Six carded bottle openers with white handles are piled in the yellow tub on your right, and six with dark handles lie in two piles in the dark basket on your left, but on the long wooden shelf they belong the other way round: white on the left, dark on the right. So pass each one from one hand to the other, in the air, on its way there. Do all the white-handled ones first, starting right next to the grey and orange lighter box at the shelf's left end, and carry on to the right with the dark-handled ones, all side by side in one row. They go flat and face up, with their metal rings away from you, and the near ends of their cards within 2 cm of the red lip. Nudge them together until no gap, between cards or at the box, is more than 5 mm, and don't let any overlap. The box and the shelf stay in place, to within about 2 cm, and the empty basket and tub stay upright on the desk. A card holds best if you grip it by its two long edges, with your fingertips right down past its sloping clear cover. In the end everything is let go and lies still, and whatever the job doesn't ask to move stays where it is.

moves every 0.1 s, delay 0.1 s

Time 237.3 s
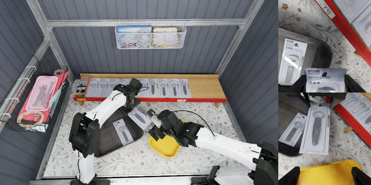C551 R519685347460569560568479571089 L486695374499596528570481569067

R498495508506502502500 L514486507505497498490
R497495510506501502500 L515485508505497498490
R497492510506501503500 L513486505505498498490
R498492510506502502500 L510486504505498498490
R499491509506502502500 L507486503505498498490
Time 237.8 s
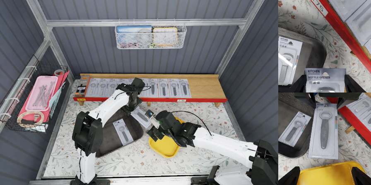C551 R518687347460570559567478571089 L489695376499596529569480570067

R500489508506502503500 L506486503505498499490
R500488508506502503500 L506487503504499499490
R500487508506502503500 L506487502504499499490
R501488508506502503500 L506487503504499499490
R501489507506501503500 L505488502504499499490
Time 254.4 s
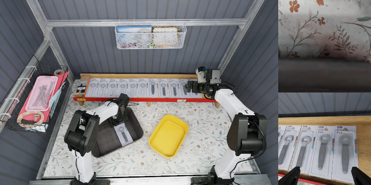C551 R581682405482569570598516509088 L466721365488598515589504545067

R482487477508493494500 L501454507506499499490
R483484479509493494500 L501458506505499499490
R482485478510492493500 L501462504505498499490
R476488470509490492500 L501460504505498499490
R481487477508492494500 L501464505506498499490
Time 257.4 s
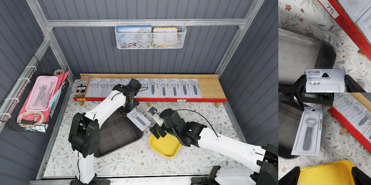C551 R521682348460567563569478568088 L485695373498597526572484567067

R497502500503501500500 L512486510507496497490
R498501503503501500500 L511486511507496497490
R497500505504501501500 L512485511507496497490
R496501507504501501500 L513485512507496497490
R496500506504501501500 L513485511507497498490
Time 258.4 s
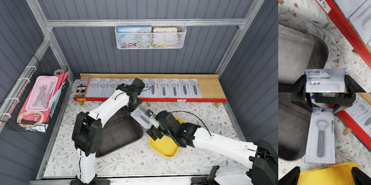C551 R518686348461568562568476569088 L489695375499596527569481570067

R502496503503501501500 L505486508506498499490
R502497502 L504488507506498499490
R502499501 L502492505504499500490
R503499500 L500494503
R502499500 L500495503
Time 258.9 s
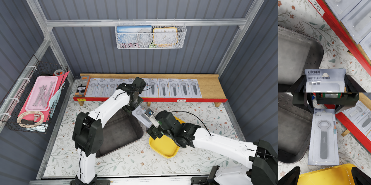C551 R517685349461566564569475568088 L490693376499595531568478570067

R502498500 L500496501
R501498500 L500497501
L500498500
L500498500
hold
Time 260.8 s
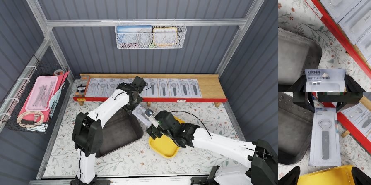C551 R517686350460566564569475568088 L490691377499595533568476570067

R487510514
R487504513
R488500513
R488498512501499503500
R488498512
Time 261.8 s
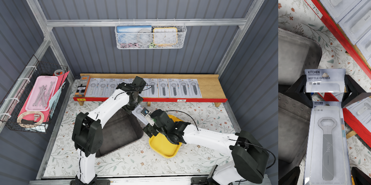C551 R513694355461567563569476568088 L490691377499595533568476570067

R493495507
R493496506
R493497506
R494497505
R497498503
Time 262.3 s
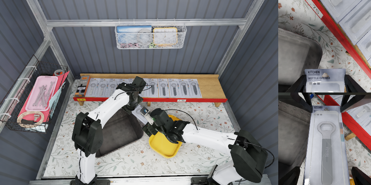C551 R512693356460566563569476568088 L490692377499595532568477570067

hold
hold
hold
R500500500500500500466
R500500500500501500466
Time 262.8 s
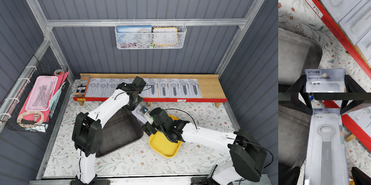C551 R511692357459566563569477569081 L490692377499595532568477570067

R500500500500501500481
R500500500499500500488
R500500500500500500488
R500500500500500500488
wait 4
L500500500500500500517
L500499500500500500517
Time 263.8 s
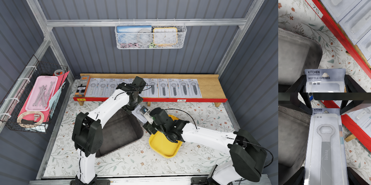C551 R511692357459566563569477569067 L490692377499595532568477570069

L500495499500500500513
L499491498
R504499502 L498485497
R508499503500501500490 L497479497
R520498509499503501490 L496477496502501500500
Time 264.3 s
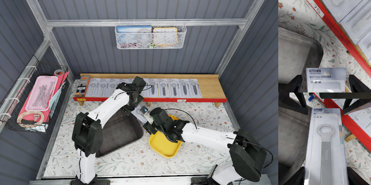C551 R512693357460566563569477568067 L490691376499595532568477570083

R530497513499505501490 L494479495503502501500
R540496515499506502490 L491484492503503503500
R544495512499506502490 L489489491503504504500
R544497510499506502490 L488495491502505506500
R542498509499506501490 L487497492504506507500
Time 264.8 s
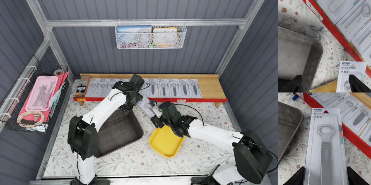C551 R525691365465565567577479561067 L488685374500594534569475567083

R541500509498506501490 L487497493505507507500
R542501509497506501490 L486496493506507507500
R530501503498503501490 L491494498506505505500
R529502502498504501490 L491494499507506506500
R531501502497504502490 L491495498507507507500
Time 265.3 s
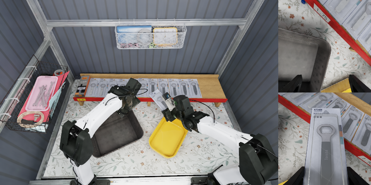C551 R541689373471565571584482551067 L484684370498593538575476561083

R537501506497506502490 L488497495507508508500
R531501503498505501490 L492495498507506506500
R528499503498505502490 L492495498507506506500
R529497505498505502490 L492495499508507506500
R535496509498507503490 L490497496508508508500
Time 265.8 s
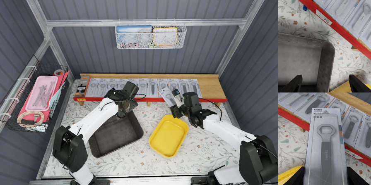C551 R553690377477566571589485543067 L480684367497590543581477554083

R528494507499505502490 L492496499507506506500
R525493509500505503490 L493494500507506506500
R526494510499505503490 L492495500508507507500
R533496514498507503490 L490497497508508508500
R526498510498505502490 L492497499507506506500
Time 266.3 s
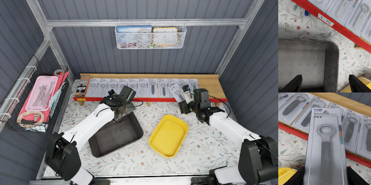C551 R567687383483566573594488532067 L476684364495588548586479546083

R525501509498505502490 L493495500507506506500
R526501509497505503490 L493495500508507506500
R533500514497507503490 L490497498508508508500
R527499511498506502490 L493496500507506506500
R525500509498505503490 L494495501507506506500
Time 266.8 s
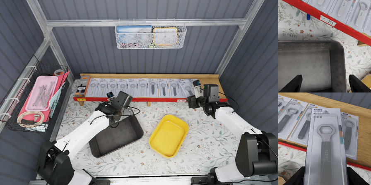C551 R582686389490566574597491521067 L473684360495584554591482537083

R526501509497505503490 L493496501508506507500
R532500514497507504490 L490497497508507508500
R526500510498506503490 L493496500507505506500
R524501509497505503490 L493494501507506506500
R525502510497505504490 L493495501508506506500
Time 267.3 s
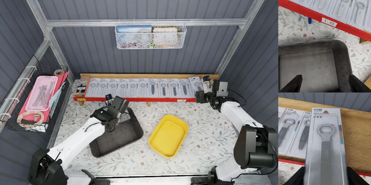C551 R595685395496566575599493511067 L470684358495581559594485529083

R533501515497506504490 L490497497508507507500
R526502509497505503490 L492496500507505506500
R524505509497505504490 L491494501508506506500
R524506510497505504490 L489495500509507507500
R523507511497504504490 L489497498508507507500
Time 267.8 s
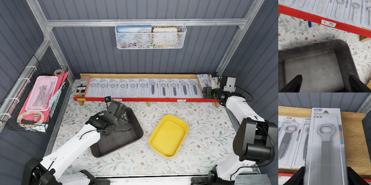C551 R607684400501567574600496502067 L467684355497577564597488519083

R524512510497505504490 L486495497509507508500
R519516508498504504490 L485493498509507508500
R509513505498502503490 L488495500507505507500
R501517503499501503490 L489495501507505506500
R496515504500501502490 L490496502507504505500
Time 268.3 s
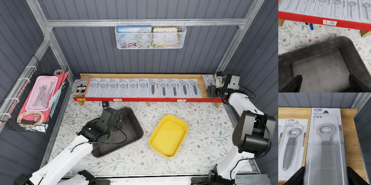C551 R616689404504570572600498496067 L463684350498572570599494509083

R495514504 L490498501506503505500
R493518501 L492496501505503504500
R493521498 L494495503505503503500
R492521497 L494496503504502503500
R492519498 L495497502503502502500
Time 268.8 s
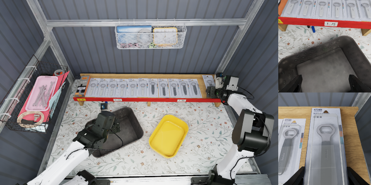C551 R616692405504569572600499495067 L459684348498568573600498504083

R491517499 L497497503503502502500
R490517498 L497498503503501501500
R490518498 L498498503503501501500
R491516497 L499498504
R493514498 L499497505
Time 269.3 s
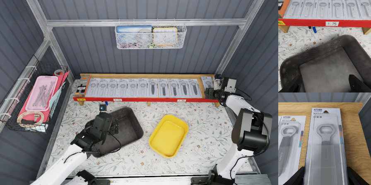C551 R615695405504569573600499495067 L458684347498567574600501502083

R493511497 L500497505
R494510497 L500497505
R493511497 L500497505
R493511497 L500498504
R494510497 L500499503
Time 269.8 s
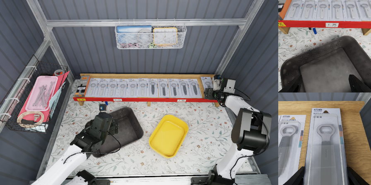C551 R615697405504569573600499495067 L458683348499566575600501501083

R497506498 L501500502
R500502499
hold
hold
hold
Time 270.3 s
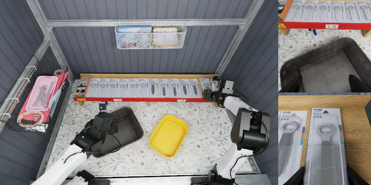C551 R613699405504569572600500495067 L458683349499565576600500502083

hold
hold
R500500500500500500514
R500500500500500500509
R500500500500501500506
hold
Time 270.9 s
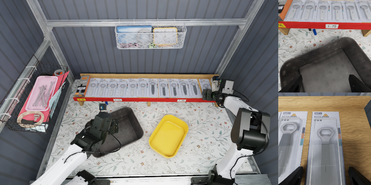C551 R613698405504569572600500495077 L458683349499565576600500502083

hold
R499501498
hold
R500498501500500503500
R501493505500499506500
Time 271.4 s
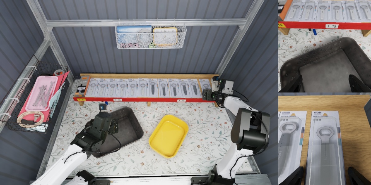C551 R614699405504569572600500494076 L458683349499565576600500502083

R503491511500499511500
R504490518500499515500
R506491524500500516500
R506495525499500516500
R503498521499499512500
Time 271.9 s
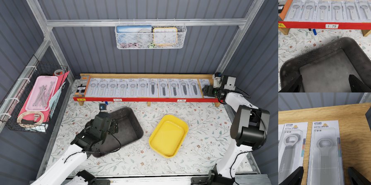C551 R615696412496568573599511494076 L458683349499565576600500502083

R501500517499499509500
R497500509498499506500
R493499506499500504500
R490497503499499503500
R490497502
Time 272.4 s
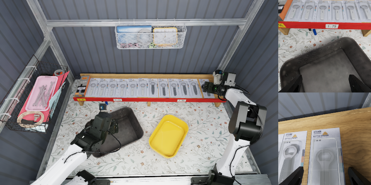C551 R615697417492568573598519494076 L458683349499565576600500502083

R490497502
R489497501
R489497501
R490497500
R489498500
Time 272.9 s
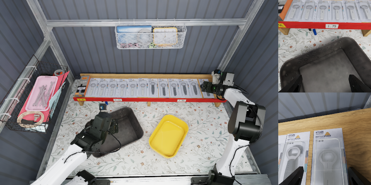C551 R612697418491568573598519494076 L458683349499565576600500502083

R489498499
R491498498
R492498498
R493499497
R494499497
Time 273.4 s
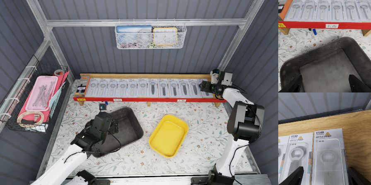C551 R611697418491567574598519494076 L458683348499566575600501502083

R494499497
R494499497
R494499497
R495499497
R495499497
R496499497
R497499497
R498499497
R499499498
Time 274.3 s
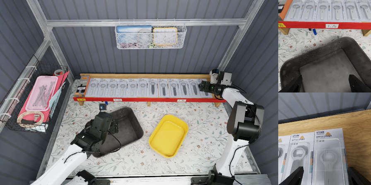C551 R610696418491568573598520494076 L458683348499566575600501502083

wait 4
R500500500
R499500500
R498500500
R497500500
R497500500
R496500501
R496500501
R497500501
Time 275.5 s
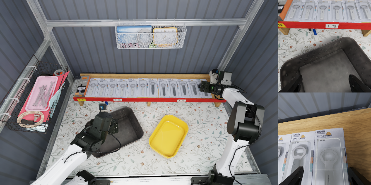C551 R609696418490568572598521495076 L458683349499566576600500502083

R497500501
R498500501
R498500501
R498500501
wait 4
R505497501501501500513
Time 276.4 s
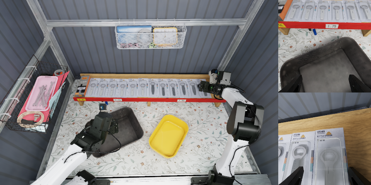C551 R608696418490568572598521494076 L458683349499566576600500502083

R509494501501501500513
R513482501501501500508
R518470502
R517461501502501498500
R517456502503501497500
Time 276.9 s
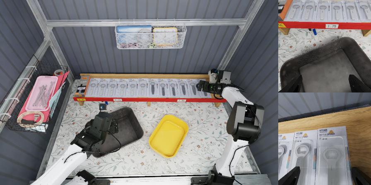C551 R607694417487570570597522495088 L458683349499566576600500502083

R515459495503501495500
R513461489503501494500
R509464481504500492500
R506467475504500491500
R502474467503500489500
